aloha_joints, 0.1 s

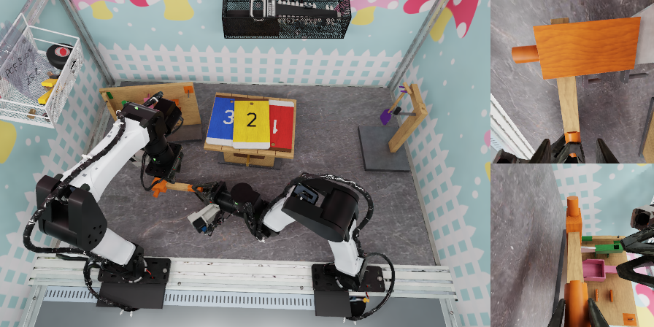R joints 62 114 40 65 -3 -84, 220 138 106, 40 90 -17, 18 10 98, 19. L joints -19 89 77 -80 7 -95, 239 199 157, -7 -11 -99, 97 -23 -5, 36. Camera -139 -19 922, 48 2 -87, 4 -100 0
[-0.332, 1.548, 1.339, -1.388, 0.130, -1.667, 0.38, 1.089, 1.998, 0.705, 1.138, -0.059, -1.472, 0.19]

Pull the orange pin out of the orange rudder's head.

[-0.317, 1.493, 1.354, -1.423, 0.194, -1.465, 0.39, 1.100, 1.909, 0.627, 1.158, -0.070, -1.375, 0.00]
